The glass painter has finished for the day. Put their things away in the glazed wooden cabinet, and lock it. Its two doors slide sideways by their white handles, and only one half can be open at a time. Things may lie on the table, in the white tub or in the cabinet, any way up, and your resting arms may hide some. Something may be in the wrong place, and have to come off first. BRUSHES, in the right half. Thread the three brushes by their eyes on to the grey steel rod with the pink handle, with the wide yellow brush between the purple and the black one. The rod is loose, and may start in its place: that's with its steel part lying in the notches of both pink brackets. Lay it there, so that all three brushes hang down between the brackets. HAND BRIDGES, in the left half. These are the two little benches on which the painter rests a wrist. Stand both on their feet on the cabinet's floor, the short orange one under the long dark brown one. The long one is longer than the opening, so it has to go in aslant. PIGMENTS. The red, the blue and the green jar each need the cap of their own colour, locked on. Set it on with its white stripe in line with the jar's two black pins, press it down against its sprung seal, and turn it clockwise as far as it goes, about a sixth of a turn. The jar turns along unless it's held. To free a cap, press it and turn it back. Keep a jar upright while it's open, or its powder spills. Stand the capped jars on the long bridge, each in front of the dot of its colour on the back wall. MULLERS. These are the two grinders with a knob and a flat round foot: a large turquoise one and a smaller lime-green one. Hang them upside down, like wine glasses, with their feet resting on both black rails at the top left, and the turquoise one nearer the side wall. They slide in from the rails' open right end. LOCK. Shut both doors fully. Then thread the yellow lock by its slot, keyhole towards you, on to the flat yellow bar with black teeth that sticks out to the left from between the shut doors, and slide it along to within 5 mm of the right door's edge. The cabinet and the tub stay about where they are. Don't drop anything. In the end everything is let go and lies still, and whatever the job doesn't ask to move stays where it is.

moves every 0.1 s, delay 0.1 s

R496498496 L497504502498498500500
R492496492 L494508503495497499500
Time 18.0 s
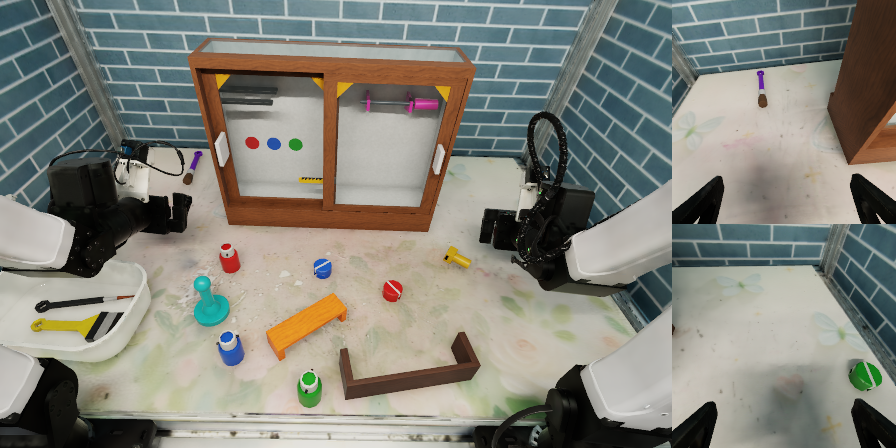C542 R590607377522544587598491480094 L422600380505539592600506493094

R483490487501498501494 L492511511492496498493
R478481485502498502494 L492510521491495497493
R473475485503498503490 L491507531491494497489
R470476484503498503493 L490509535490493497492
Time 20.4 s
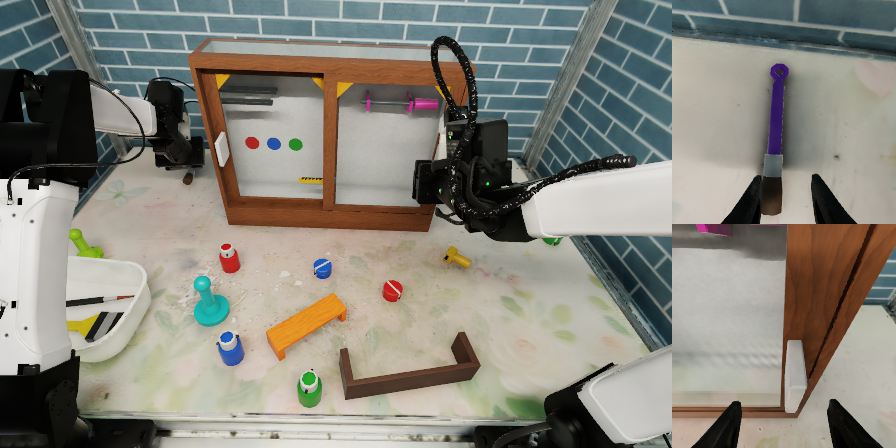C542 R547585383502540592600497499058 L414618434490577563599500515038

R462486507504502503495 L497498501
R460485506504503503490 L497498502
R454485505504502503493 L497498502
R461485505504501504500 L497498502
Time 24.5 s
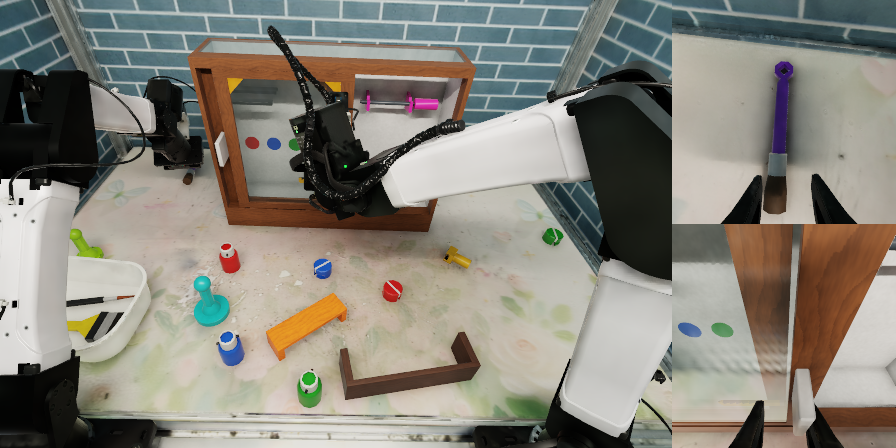C542 R502581387501536593600499499029 L413618434489578562599501516038

R504496499
R503497500
R502499500
hold
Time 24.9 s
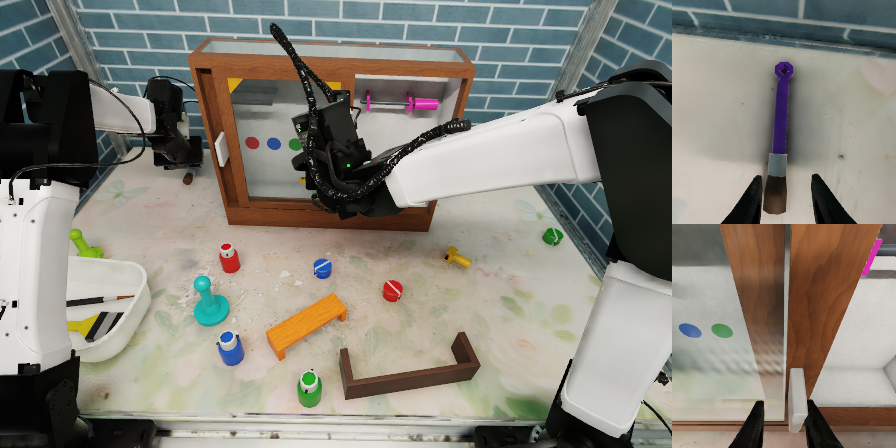C542 R503580386501536593600499500029 L413618434489578562599501516038

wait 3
R501501496500501499500 L499500500501501499500
R501502491 L497500501501502499500
R503501483500501497500 L495503503500504500500
R505498478500501496500 L494507504499505500500
R506493472502500494500 L495512508499506500500
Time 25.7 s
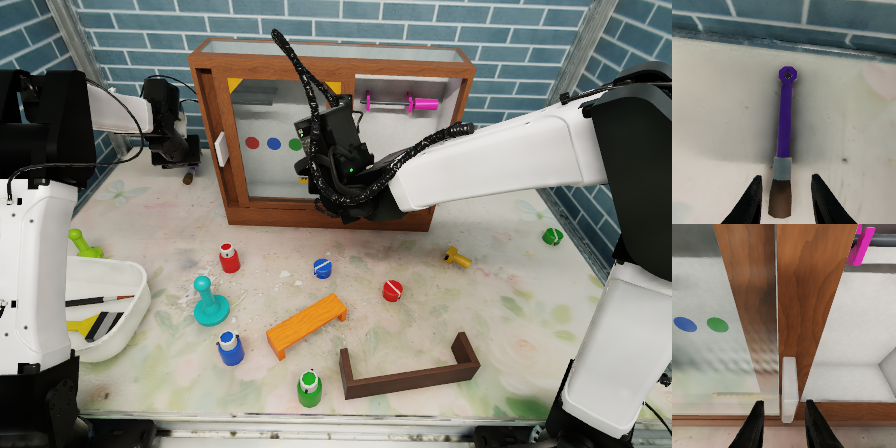C542 R504581384501536593600498500029 L411617435490577563599500516038

R509491470503499491500 L497518510498506500500
R514493471503497486500 L499524510498506500500
R517493474504496482500 L501525510498505500500
R519492481504494478500 L502522509498504500500
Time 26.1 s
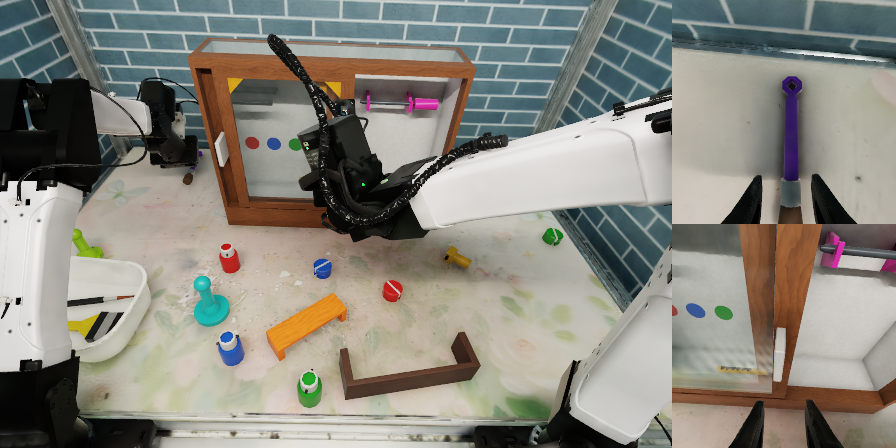C542 R507579375500534594599490503029 L409620439492576564599500513038

R520492487505493475500 L502518509
R520490492505493473500 L501513506
R519491495506493472500 L501511503
R519490499506493471505 L501508501
